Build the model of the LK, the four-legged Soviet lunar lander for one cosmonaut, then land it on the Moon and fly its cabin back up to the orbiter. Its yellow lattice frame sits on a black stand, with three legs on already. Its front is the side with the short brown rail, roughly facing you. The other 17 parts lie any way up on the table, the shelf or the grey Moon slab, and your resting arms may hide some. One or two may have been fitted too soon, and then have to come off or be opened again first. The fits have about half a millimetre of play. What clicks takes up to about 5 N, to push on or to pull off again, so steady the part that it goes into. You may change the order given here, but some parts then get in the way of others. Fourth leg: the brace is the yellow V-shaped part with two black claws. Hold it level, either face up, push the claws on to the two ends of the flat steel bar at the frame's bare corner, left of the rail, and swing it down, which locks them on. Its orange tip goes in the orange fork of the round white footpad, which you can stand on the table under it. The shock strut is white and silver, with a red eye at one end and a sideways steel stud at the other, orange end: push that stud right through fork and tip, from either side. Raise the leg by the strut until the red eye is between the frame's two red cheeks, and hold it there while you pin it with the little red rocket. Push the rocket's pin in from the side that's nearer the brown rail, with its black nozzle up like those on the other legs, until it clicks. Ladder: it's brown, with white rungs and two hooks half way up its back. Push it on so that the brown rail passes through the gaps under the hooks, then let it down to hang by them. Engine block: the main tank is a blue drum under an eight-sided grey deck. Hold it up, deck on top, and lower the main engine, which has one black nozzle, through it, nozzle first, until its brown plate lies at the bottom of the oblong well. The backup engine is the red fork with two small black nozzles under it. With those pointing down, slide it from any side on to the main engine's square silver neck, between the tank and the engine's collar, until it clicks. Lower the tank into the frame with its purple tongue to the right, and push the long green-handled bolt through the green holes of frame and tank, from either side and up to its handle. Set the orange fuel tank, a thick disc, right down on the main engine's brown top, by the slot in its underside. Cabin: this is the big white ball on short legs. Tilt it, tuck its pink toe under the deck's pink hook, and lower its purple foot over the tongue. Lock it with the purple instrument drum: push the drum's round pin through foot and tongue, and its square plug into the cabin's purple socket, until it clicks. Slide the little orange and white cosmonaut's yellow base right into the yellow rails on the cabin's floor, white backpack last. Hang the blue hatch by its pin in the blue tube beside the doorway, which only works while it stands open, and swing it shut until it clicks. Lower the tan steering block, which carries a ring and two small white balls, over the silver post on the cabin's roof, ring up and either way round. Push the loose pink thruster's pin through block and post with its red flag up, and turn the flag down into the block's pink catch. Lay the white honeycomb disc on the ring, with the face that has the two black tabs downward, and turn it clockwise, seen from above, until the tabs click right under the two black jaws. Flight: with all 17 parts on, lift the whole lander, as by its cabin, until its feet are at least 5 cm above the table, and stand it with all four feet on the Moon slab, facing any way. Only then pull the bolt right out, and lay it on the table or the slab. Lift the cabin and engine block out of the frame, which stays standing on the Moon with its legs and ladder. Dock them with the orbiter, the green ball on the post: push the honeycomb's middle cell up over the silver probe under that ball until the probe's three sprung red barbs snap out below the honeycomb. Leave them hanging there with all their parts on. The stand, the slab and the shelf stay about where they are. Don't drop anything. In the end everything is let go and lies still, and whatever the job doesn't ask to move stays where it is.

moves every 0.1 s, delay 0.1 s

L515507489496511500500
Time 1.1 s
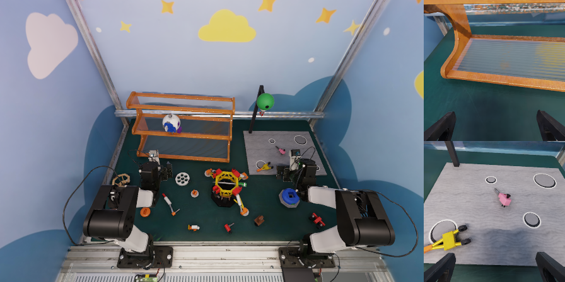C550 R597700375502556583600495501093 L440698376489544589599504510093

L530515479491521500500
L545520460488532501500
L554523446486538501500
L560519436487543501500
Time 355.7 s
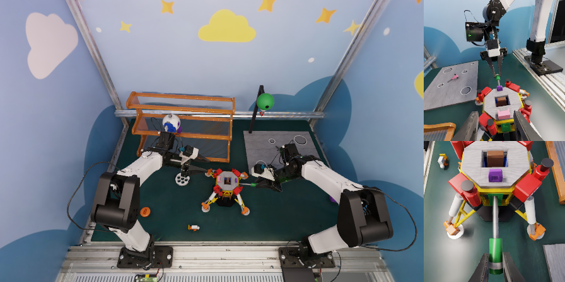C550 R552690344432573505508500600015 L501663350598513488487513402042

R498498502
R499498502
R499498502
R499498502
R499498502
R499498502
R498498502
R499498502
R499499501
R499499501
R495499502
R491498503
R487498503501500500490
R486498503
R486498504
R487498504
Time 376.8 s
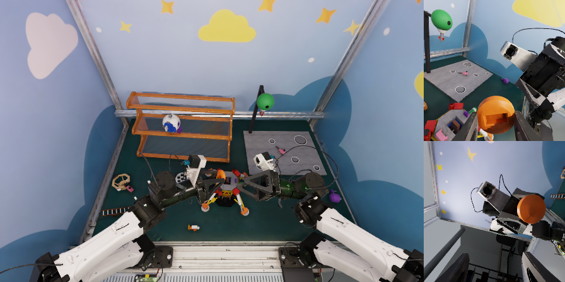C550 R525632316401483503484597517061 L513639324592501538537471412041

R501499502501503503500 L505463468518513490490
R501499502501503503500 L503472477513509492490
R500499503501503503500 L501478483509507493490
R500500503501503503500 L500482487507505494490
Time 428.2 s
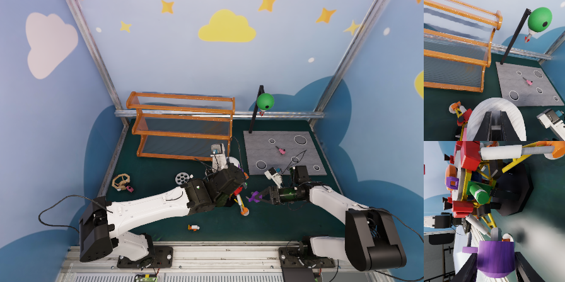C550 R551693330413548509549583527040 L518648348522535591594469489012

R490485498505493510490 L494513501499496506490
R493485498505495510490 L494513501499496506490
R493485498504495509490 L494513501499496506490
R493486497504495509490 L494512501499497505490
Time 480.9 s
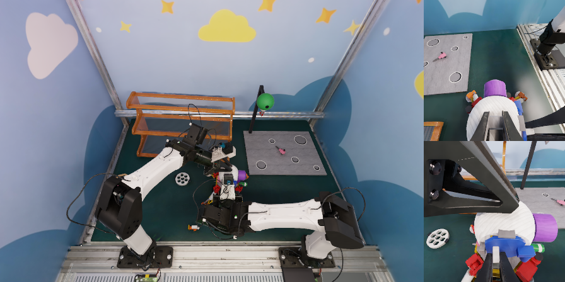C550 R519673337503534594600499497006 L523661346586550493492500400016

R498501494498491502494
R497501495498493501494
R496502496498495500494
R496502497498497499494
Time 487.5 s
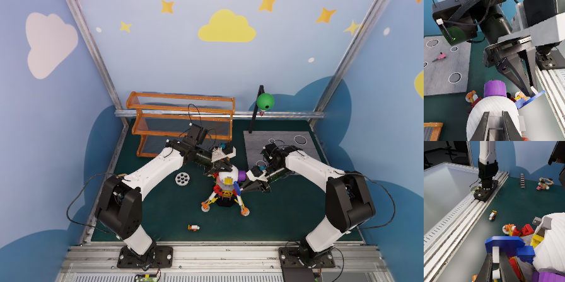C550 R532673328413536465462499593006 L523661346587549492491500400016

R499499501498501502494
hold
hold
L500500500500500501519
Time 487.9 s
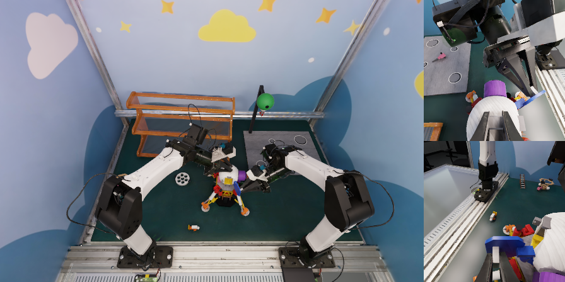C550 R532672328413535465462500593006 L523661346587549492491500400016

L500500500500500501519
L499501500500500501513
L498503500
L498505500
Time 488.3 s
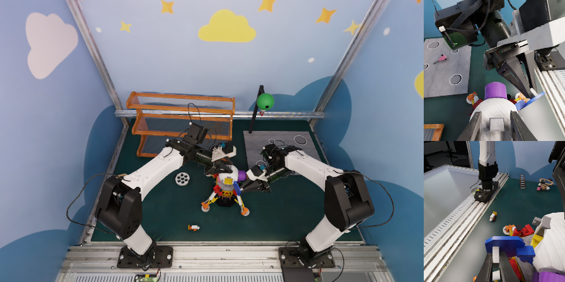C550 R532672328413535465462500593006 L524660346587548492491501400034

L498505500
L498506497
L497507495498501503500
L491506494498501504500
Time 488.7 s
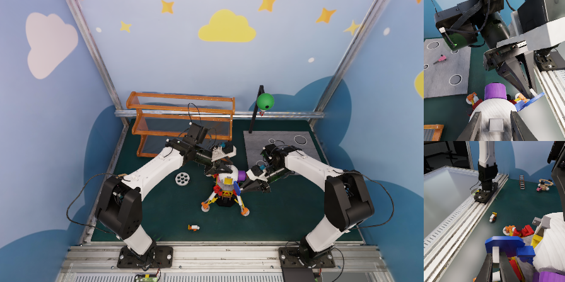C550 R531672328413534465463500593006 L524660346587548492491500400034

L485505494497501504500
L478504496498499507500
L472503499500498509500
L468507495501497513500
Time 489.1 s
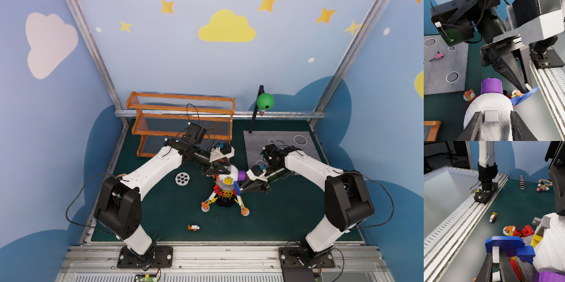C550 R531672328413534465463500593006 L520660345586550491490498401034

L467513491502497517500
L468522485501496522500
L469528483501496525500
L467535481501495529500
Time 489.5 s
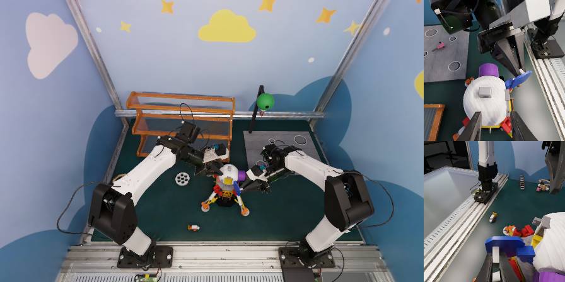C550 R531672328413534465463500593006 L513660343579561495493501400034

L465542480500494533500
L460551473499492539500
L455558468499490544500
L452564459499489549500
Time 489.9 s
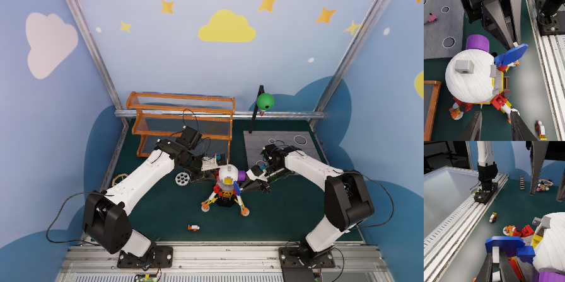C550 R531672328413534465463500593006 L506669336560580500496503400034

L450565453500488551500
L454566449501491551507
L456566449503493550507
L461564456503497544507
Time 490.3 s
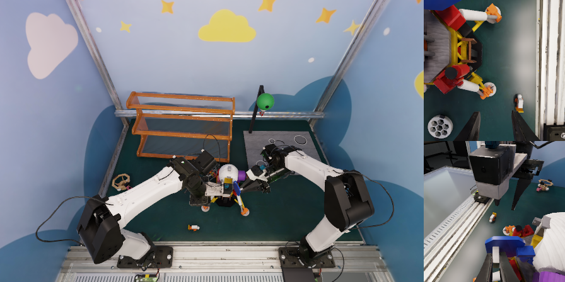C550 R531672329413534465463500593006 L500686317523597500495501400041

L464563463503500539500
L463553478502499531500
L463542489502497524500
L471525499503497516500
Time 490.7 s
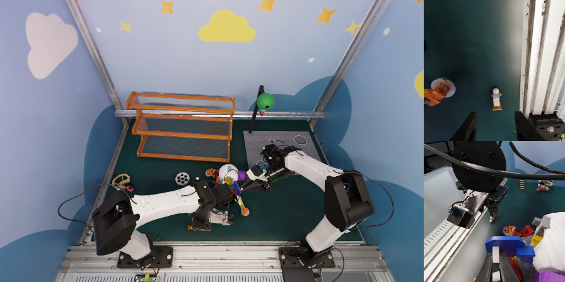C550 R531672329413534465463500593006 L494702306496600499491498400044

L477515502504498512500
L481510503503499510500
L480509502503499510500
L479509501502499510500
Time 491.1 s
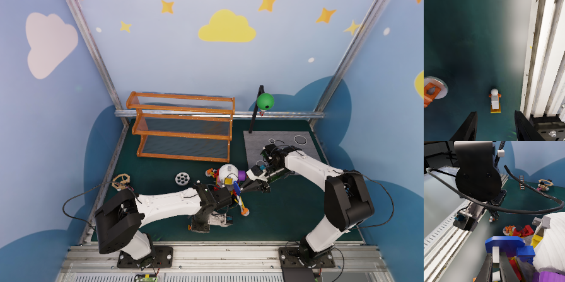C550 R531672329413534465463500593006 L494703306494600500493500400044

L479509500502500510500
L479508500501500510500
L480508500501500510500
L480508500501500510500
L480508500502500510500
L480508500502500510500
L480508500502500511500
L479508500501500511500
L479508500501500511500
L479508500501500511500
L479508500501500511500
L479508500501500511500
L500500500500500500500
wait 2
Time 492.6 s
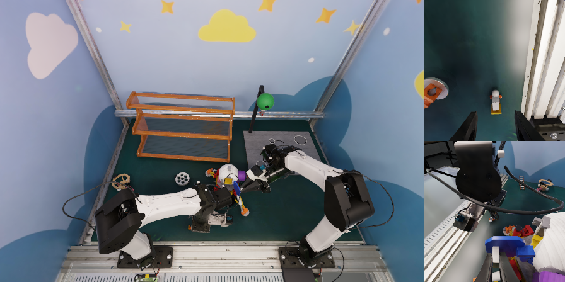C550 R531672329413534465463500593006 L495704306497600500494500400044

L494501501501500503500
L493501501501500503500
L497500500500500501500
L500500500
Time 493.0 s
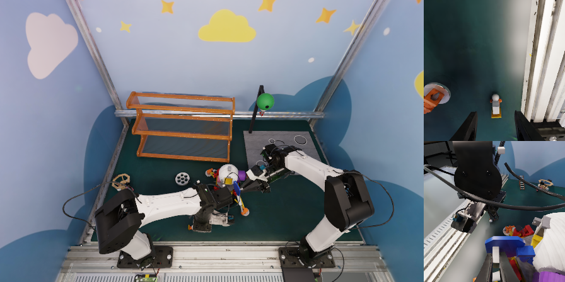C550 R531672329413534465463500593006 L496704306498600500494500400044

hold
L497500500
L494502500
L493502500501500503500
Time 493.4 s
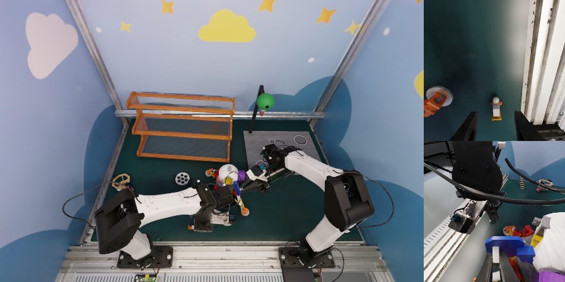C550 R531672329413534465463500593006 L497703307501600499494499400044

L493502500501500503500
L492502500501500504500
L491502500500500504500
L491503500500500504500
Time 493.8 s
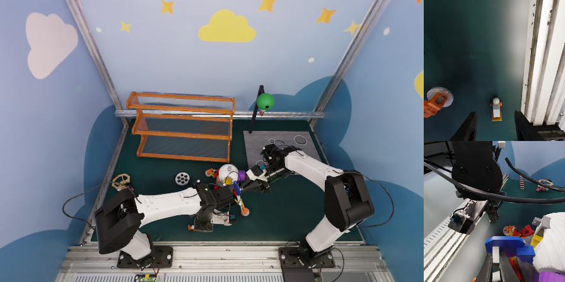C550 R531672329413534465463500593006 L498703306501600499494499400044

L491503500500500504500
L491502499501500504500
L491502499501500504500
L491503500501500504500
L491503500501500504500
L491503500501500504500
L491503500501500505500
L490503500501500505500
L484504501501500508500
L479505501502500510500
L476506501502500512500
L473507501502500513500
L474507500502500513500
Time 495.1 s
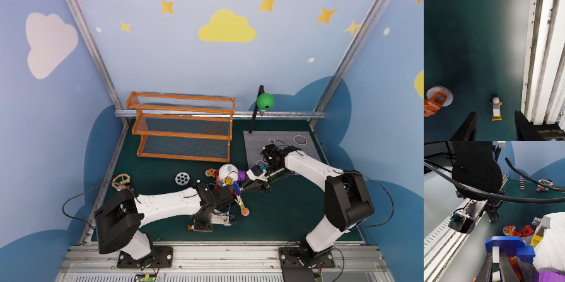C550 R531672329413534465463500593006 L497703307500600500494500400044

L474508499502500513500
L473509499501500513500
L471510499501500514500
L470511498501500515500
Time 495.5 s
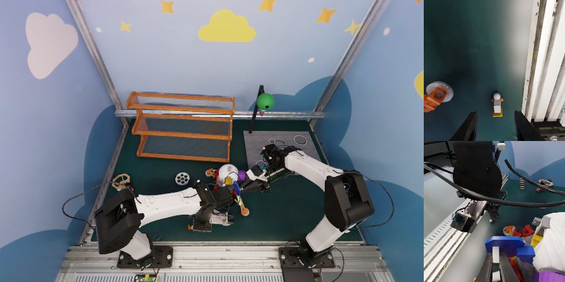C550 R531672329413534465463500593006 L495703307497600501494501400044

L472510497501500514500
L475509497500500513500
L477509498500500512500
L478509498500500511500
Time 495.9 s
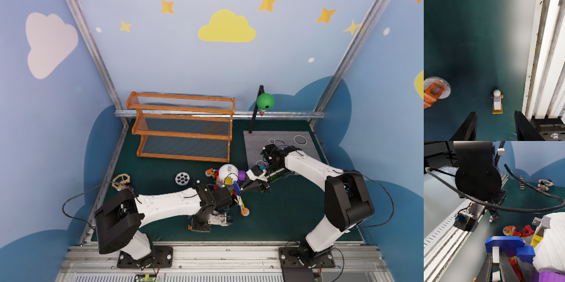C550 R531672329413534465463500593006 L494703307495600501494501400044

L478509498500500511500
L479508498500500511500
L479508498500500511500
L479508498500500511500
L479508498500500510500
L479509498500500510500
L481507498500500509500
L485506498500500508500
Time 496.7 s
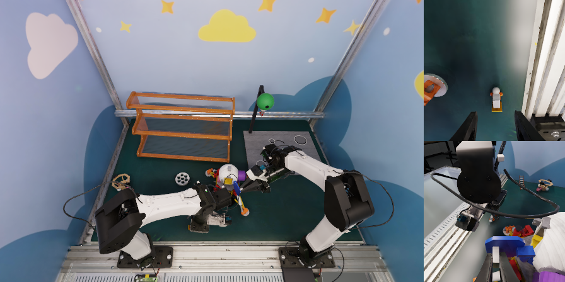C550 R531672329413534465463500593006 L492704307492600502494501400044

L486505499500500507500
L486505499500500507500
L486505499500500507500
L487505498500500507500
L487505498500500507500
L487505498500500507500
L486505499500500507500
L487505499500500507500
L486505499500500507500
L487505498500500507500
L487504498500500506500
L487505498500500506500
L487505499500500506500
L487504499500500506500
L487504498500500506500
L487504498500500506500
L487504498500500506500
L487504498500500506500
L487504498500500506500
L487504498500500506500
L487504498500500506500
L487504499500500506500
L489504499500500506500
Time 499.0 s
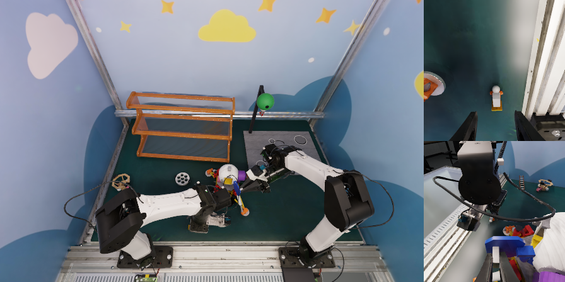C550 R531672329413534465463500593006 L490705307489599502494501400044

L492502499500500504500
L495502500500500503500
L495502500
L495502500
L495502499
L496502499
L496502499
L496502500
L496502500
L496502500
L496502500
L496502500
L496507501500498499500
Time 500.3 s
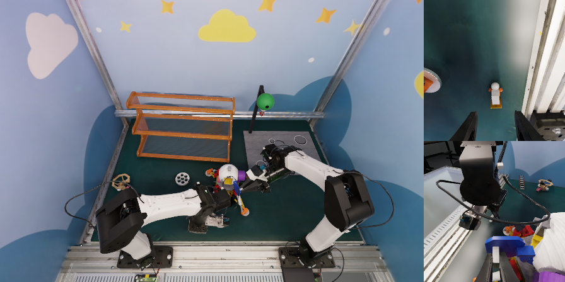C550 R531672329413534465463500593006 L489705307487599502494501400044

L498513502500497496500
L499515502501498495500
L505512504502498493500
L509509505502499493500
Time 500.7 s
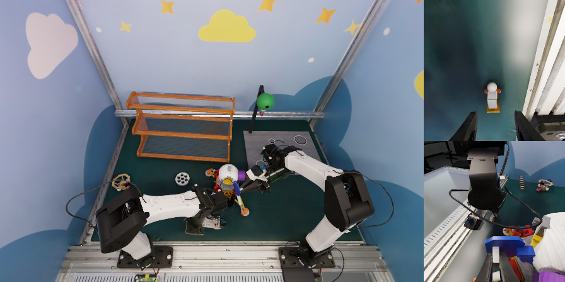C550 R531672329413534465463500593006 L486710306485599501495500400044

L509507505502499494500
L507506504501499495500
L504507502500499496500
L503508501
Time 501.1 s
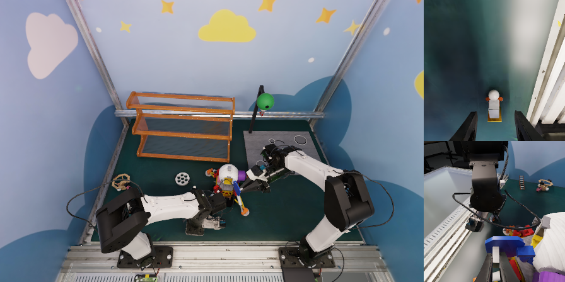C550 R531672329413534465463500593006 L486712306487599502496501400044

L504506501
L505504502
L506502502
L505501502
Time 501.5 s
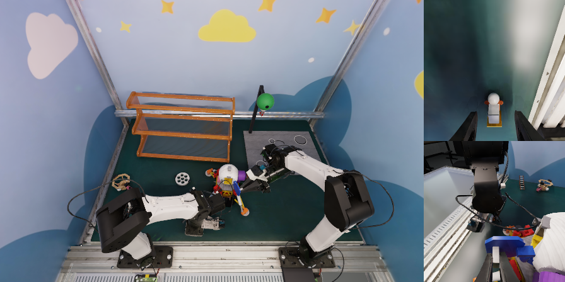C550 R531672329413534465463500593006 L486714307488599502496502400044

L505501501
L504501501
L505501501
L504501500
L504501500
L504501500
L505501501
L505501501
L504500501
L504500500
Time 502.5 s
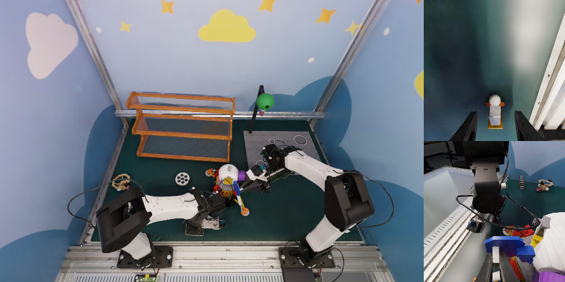C550 R531672329413534465463500593006 L486714307489599502496502400044

L503500500
L503500500
L503500500
L503500500
L503500500
L503500500
L502500500
hold
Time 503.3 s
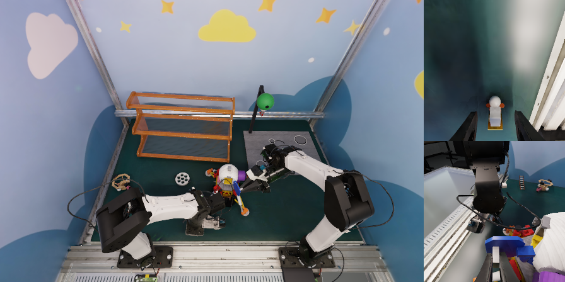C550 R531672329413534465463500593006 L487714307490599502497501400044

hold
L501500500500501500460
L501500500500501500460
L501500501500501500476
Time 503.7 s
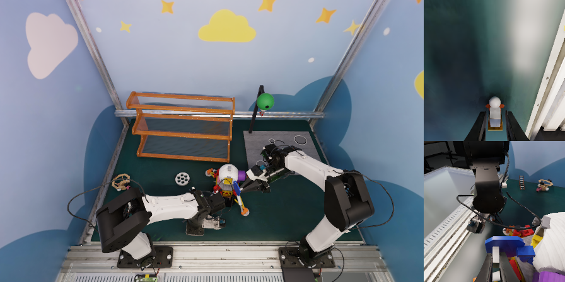C550 R531672329413534465463500593006 L487714307490599502497501400010

L500500500500501500491
L501500500500500500491
L501500500500500500491
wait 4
L497495499500499502491
L494489498500497503491
L501480504504492499491
L510471511509486493491
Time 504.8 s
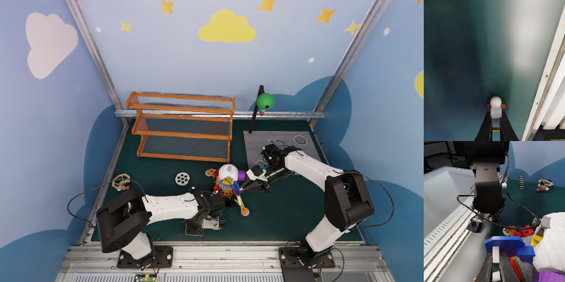C550 R531672329413534465463500593006 L486713306488599500498500400010

L520462518517480485491
L523458521522475479491
L522459522525472477490
L524461524526470474490
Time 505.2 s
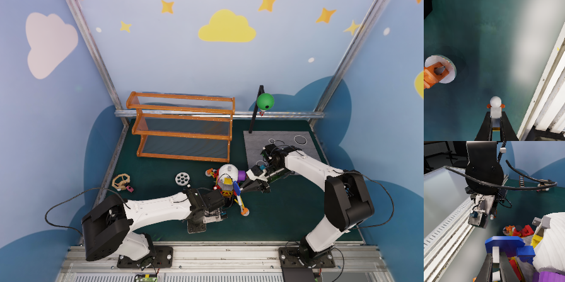C550 R531672329413534465463500593006 L491702310504599515519514403010

L522464524527468473490
L520466525527467473490
L520465525527467472490
L520463526527467470490
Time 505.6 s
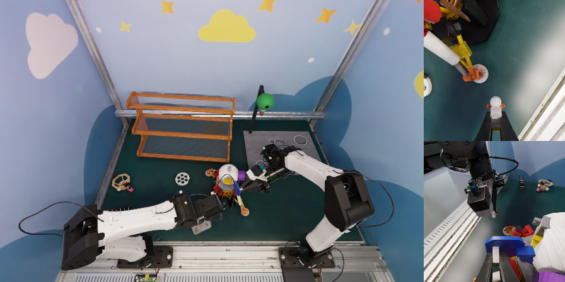C550 R531672329413534465463500593006 L497694314519590540548527416010

L520462525528466469490
L519460524528466467490
L518458523528467467490
L516458523528467467490
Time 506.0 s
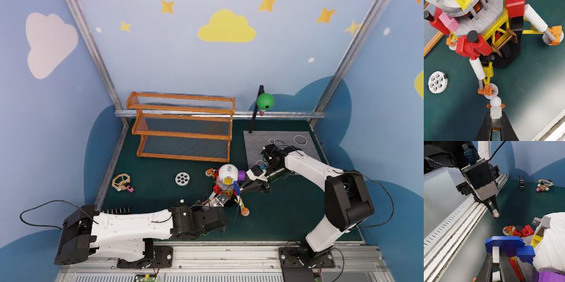C550 R531672329413534465463500593006 L503686317526572564574528439010

L515460522528467467490
L515459521528468467490
L518458520527470467490
L521455518527472467490
